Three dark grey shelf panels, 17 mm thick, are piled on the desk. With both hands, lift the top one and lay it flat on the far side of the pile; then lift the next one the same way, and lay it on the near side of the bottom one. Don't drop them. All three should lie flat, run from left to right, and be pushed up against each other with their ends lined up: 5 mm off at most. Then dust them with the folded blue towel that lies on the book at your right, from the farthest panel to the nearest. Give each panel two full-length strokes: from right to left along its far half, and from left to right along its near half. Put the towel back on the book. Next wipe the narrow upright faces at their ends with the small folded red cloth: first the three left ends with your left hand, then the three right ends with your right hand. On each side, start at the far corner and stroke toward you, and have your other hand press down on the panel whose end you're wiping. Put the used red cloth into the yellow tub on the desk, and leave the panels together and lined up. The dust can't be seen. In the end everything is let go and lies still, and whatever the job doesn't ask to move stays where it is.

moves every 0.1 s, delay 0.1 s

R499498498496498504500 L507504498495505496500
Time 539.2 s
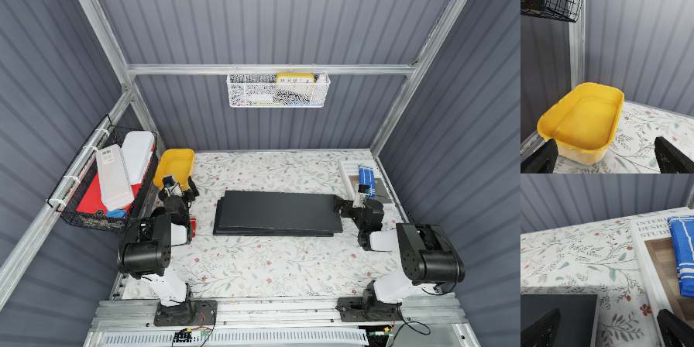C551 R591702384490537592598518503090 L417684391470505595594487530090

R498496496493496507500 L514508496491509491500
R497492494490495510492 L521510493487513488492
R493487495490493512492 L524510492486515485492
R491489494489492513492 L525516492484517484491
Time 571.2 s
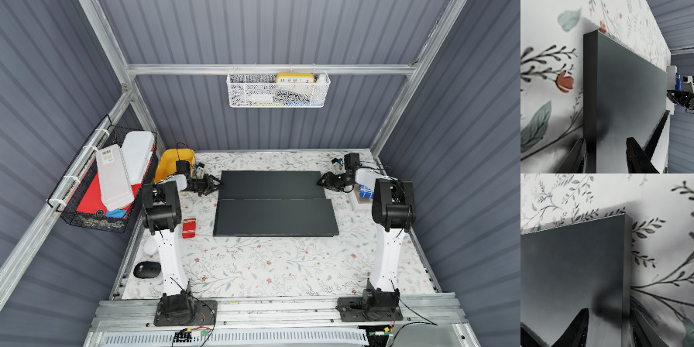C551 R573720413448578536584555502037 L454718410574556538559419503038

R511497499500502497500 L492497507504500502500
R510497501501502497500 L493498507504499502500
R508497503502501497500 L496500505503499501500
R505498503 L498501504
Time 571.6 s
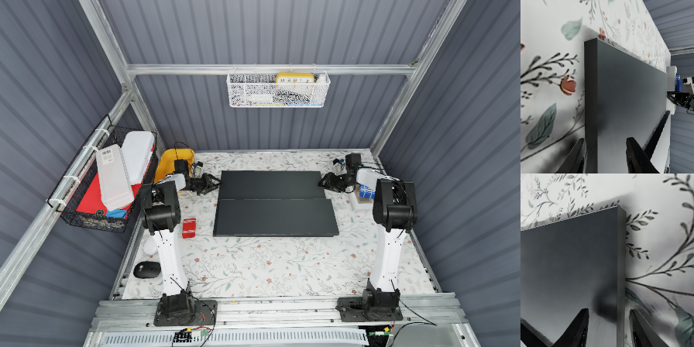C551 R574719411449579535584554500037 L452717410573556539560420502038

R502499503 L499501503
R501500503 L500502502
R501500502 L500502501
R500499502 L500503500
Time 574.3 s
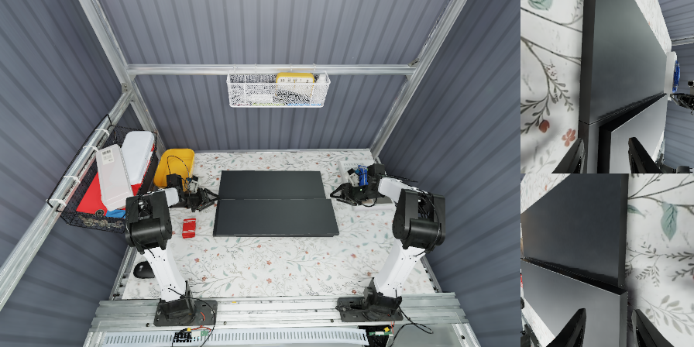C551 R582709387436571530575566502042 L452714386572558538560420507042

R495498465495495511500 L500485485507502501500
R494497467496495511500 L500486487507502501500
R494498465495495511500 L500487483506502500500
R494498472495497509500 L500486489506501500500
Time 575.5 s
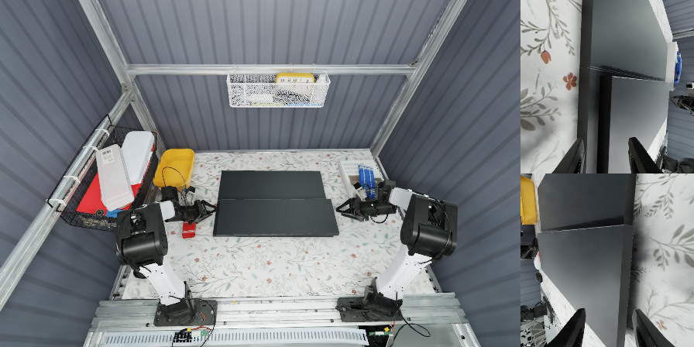C551 R583708370426563522565576504043 L451713372571558540561421506042

R493497484495499507500 L501487497505502499500
R493497486496499506500 L501486499505502499500
R493497489496499506500 L502487499505502499500
R494497489496500506500 L502487499505502499500
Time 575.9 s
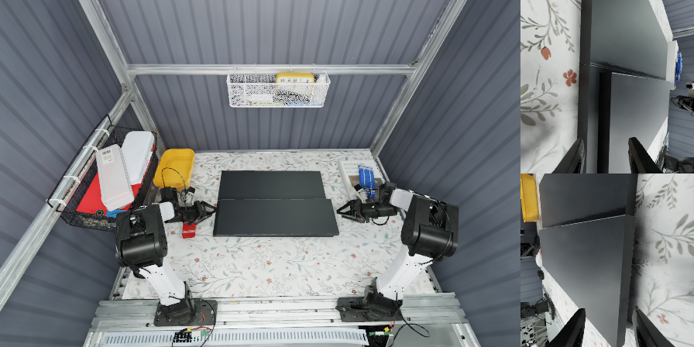C551 R583708368425562521564576505043 L451713371571558540561421506042

R494497490495500506500 L502488499504502499500
R494498490495500506500 L502488500504502499500
R494498492496500505500 L502490500504501498500
R496499494497500503500 L501493499
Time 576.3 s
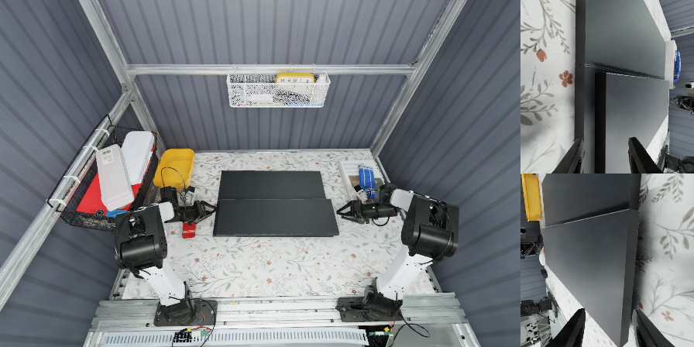C551 R582708366423560520562578504043 L451711372571557541562421503042

R498500496 L501497499
hold
hold
hold
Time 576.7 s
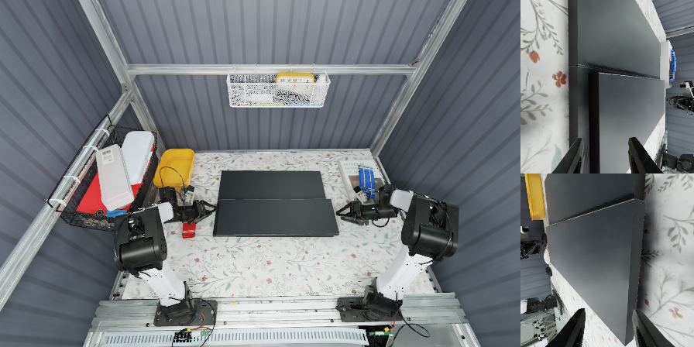C551 R581708365421559519560580502043 L452710371572555541560420502042

hold
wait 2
R499507501 L500505501
R498513501 L501510501
R497518501 L502514500
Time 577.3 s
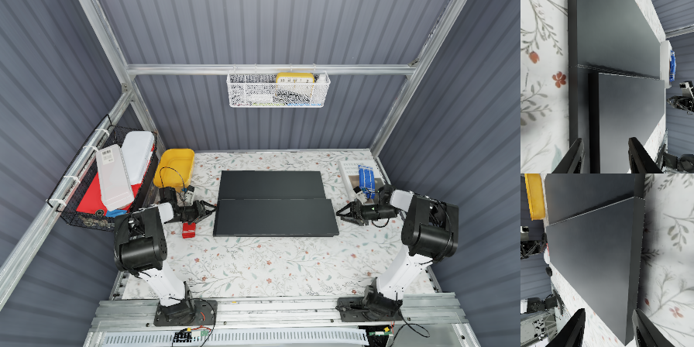C551 R581708365421559519560580502043 L452710371572555542560420501042

R497521503 L503518501
R496524504 L503521501
R495526504 L503523501
R495519504 L503517501
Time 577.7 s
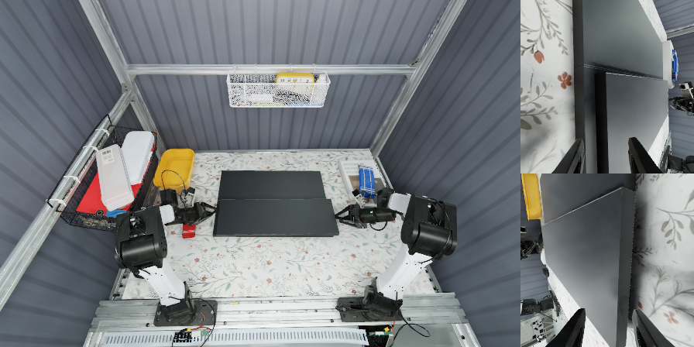C551 R581713364422559519560580502043 L452713371572555543561420500042

R497513505 L502512501
R494508505 L502508501
R490508504 L502507500497500500500
R486508503 L502508499496500500500
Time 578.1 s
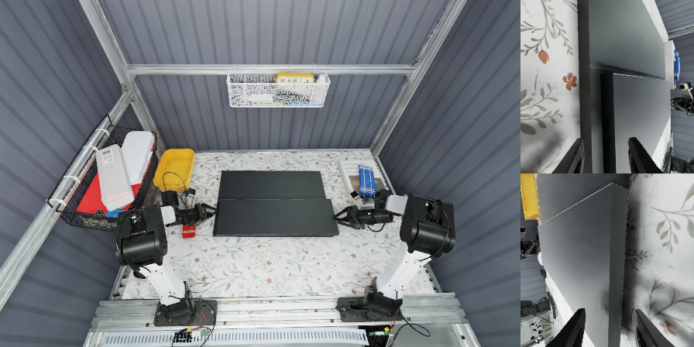C551 R580715364422559520561579502043 L452715372572554544561421499042

R485506503 L502508499496500500500
R491506505 L502507499496500500500
R496505506 L501504500
R500503507
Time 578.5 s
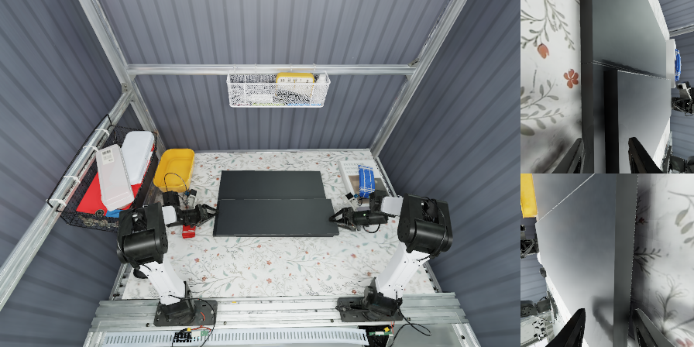C551 R576717364422559518560580501043 L453716371572555542560420501042

R500503505 L499501501
R499503504500501500495 L498500502
R499503504500501500495 L498501502
R499503504
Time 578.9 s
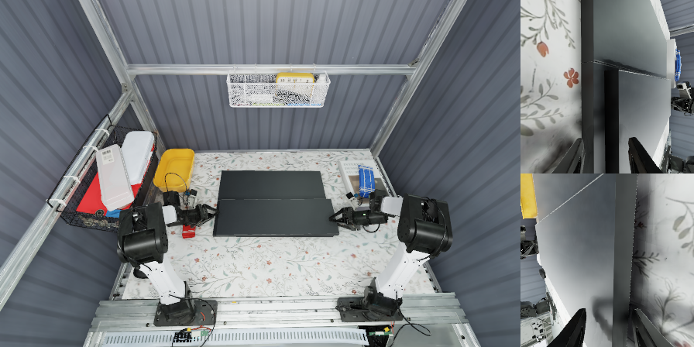C551 R577717364422559519561580502040 L453717371572555542560420502042

R499503503
R499503502
R499503501
R499503500
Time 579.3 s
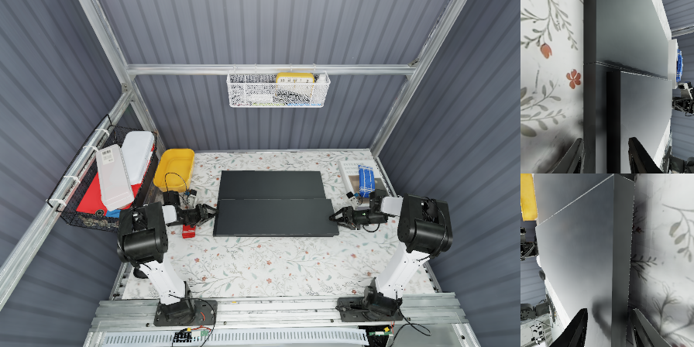C551 R577717365422559520561579502039 L452717372572556541561420502042

R499503499
R499502499499500501495
R499501500500500501495
R499500500500500500490
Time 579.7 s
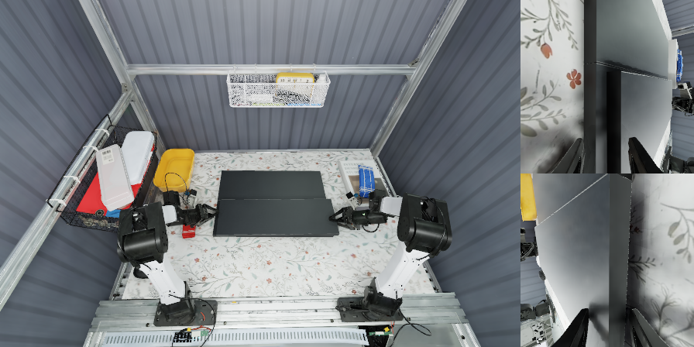C551 R577718365422559520560580501036 L452717372572556541561421502042

R500501500500500500490
R501502500500500499490
R501502500500499499490
R501502500500499499495
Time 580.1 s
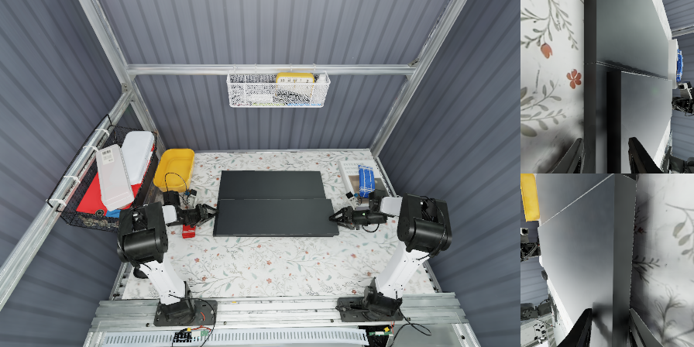C551 R576717365421558520559581501031 L452717371572556541561421502042

R501502500500500499495
R501493499500500498495 L500499500501500500508
R500483499500499498505 L501498500501500500508
R499474499 L502497500501500500508
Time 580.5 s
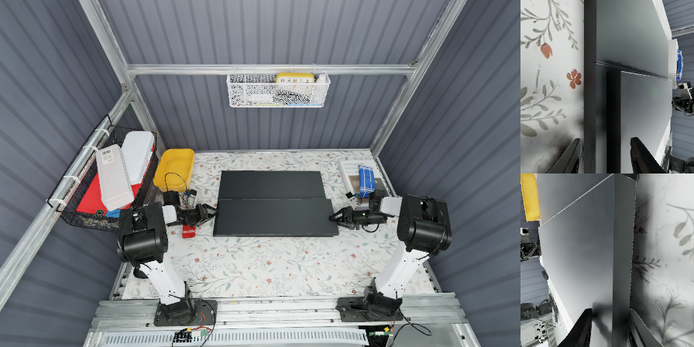C551 R576717365421558520559581501031 L452717371572556541561421502047

R499465499 L502497500
R499466501 L502497500
R499471502 L502497500
R497479502 L502497500
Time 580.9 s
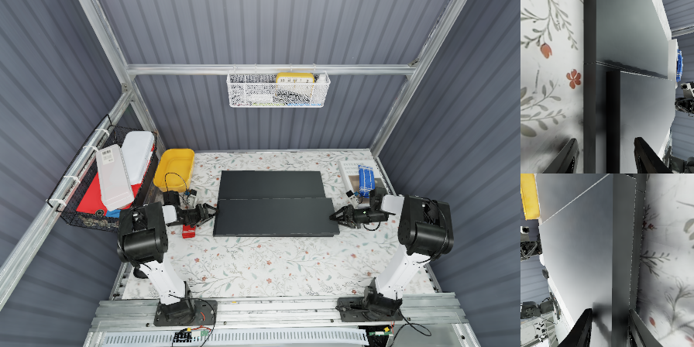C551 R576714364422559518561580500030 L452717372572556541561420502053

R494482502 L502497500
R490483503 L501497500
R486484503 L501497499
R484486502 L501498499
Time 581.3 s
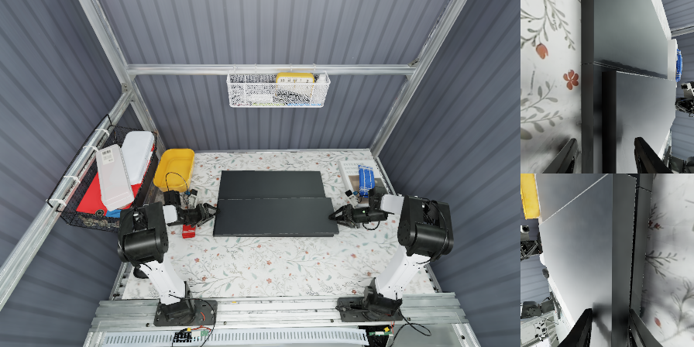C551 R574713364422560518561579500030 L453717372572556541560420502053

R485487502 L501498499
R487487503503501501500
R490487504503501500500 L501500500
R493487504504502500500
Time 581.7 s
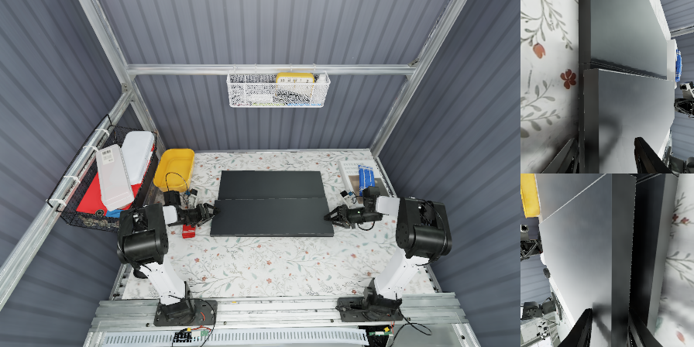C551 R570714364421559517560580500030 L453716372572556542561420502053

R495486504504502500500
R497486505504501500500
R499485506504501500500
R500485506504501500500 L498503500500500500495
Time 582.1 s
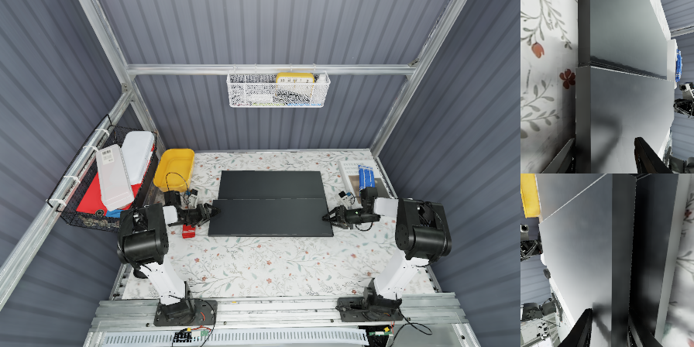C551 R568714364421559517560580500030 L454716371572556542561420502053

R500485506504501500500 L496506500500500500495
R500485506504501500500 L495506500500500500490
R500486505503501500500 L496507499500500500491
R500489505503501501500 L497507499499501499490
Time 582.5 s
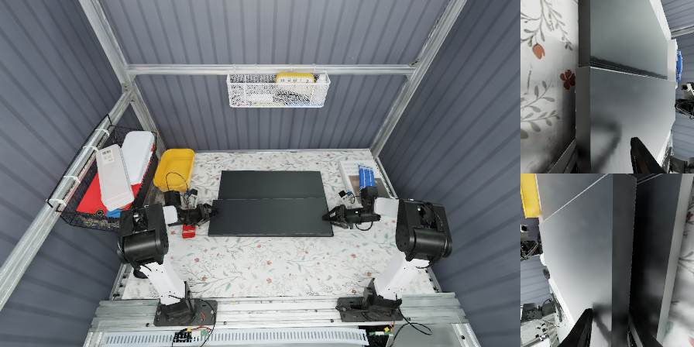C551 R568713364422560518561579500030 L453716372571556542561421502044

R500492504 L499505499500501498490
R500495504 L500503499500501498490
R500496504 L501502500500502498490
R500496503 L501502500500502497495
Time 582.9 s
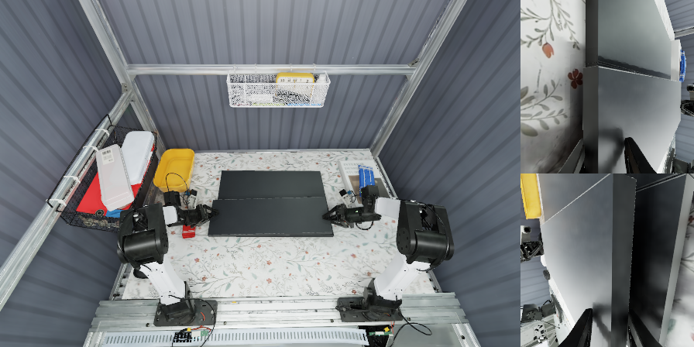C551 R568712364422560519561579500030 L453717371570557542562422502035

R500496503 L501502500500502498495
R500496503 L501496500500501498495
R499496503501500503500 L501491500500501498505
R499496503501500504500 L500488500
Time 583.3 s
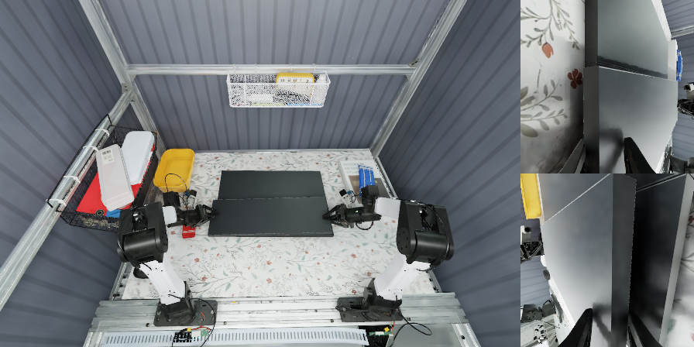C551 R568712364422560519561579500030 L452717371572555542560420502034

R499497502501500503500 L501488500
R498498501501499504500 L502485500501501498500
R498499500500499504500 L502482501501501497500
R498500500500499504500 L502480501502501497500
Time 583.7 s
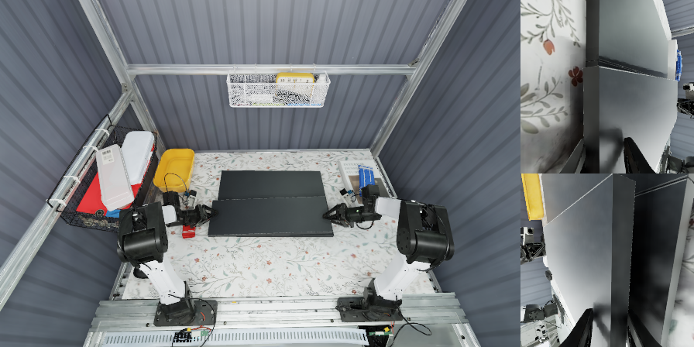C551 R568711365421559519560580500029 L452717371572556541560420504033

R498501499500499503505 L502477502502501497500
R498502499500499503500 L502475502503501497500
R499503499 L502475504504501497500
R499503500 L502476505505501497500
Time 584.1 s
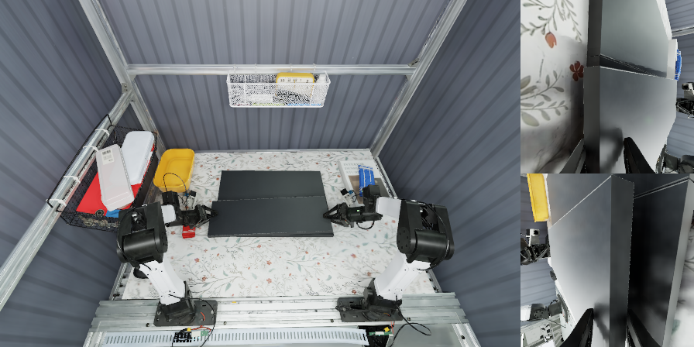C551 R568710365420556519557582499028 L452717370573556539559419506033

L502476507506501497500
L502476507506501497500
L502476507506501497500
L502476507507501498500
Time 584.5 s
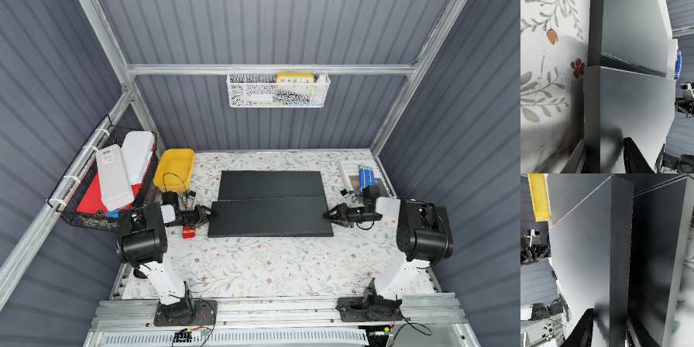C551 R568711365419556519557582499028 L452717369573556539559419507033

L502478507506501498500
R500502499 L502482507506501497500
R501503498 L503488505504501497500
R501504497499499497500 L503493503503501497505
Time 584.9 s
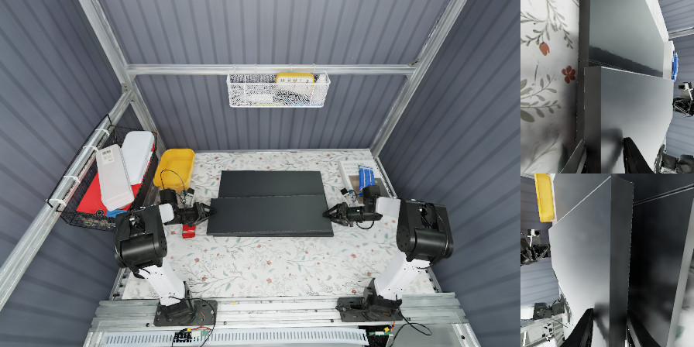C551 R568710366418553520555584501028 L451713371572556541559420505032

R501505497499499497500 L503494503502501497500
R501505497499499497500 L503494503502501497500
R501505497 L503494502502501498500
R501505497499500497500 L503496501
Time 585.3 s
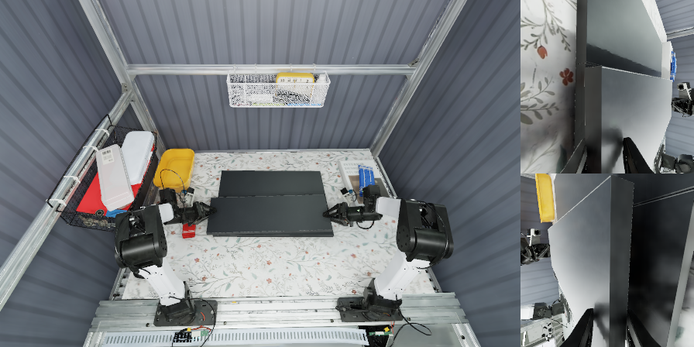C551 R568710366418553521555584502028 L451712371573555541559419504032

R501505497 L503497501
R501505497 L503498500
R502503486499500499500 L503499488
R502501474500500500500 L503500475
R503501462 L504502463
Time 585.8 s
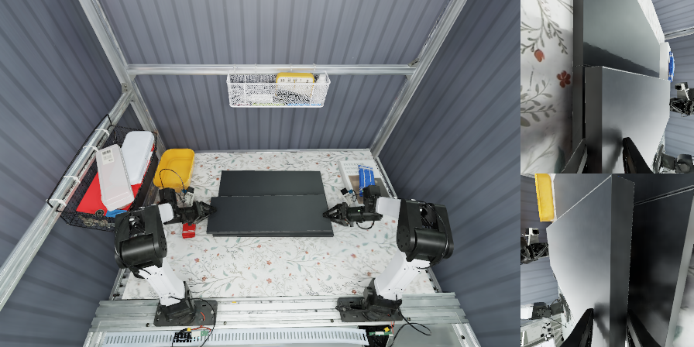C551 R568710364418554520555584502028 L451711371573554542558419503031

R504498457501501501500 L505504456500502499505
R504496459 L506506456
R504497459 L506507455
R504498459 L506508454498502501500
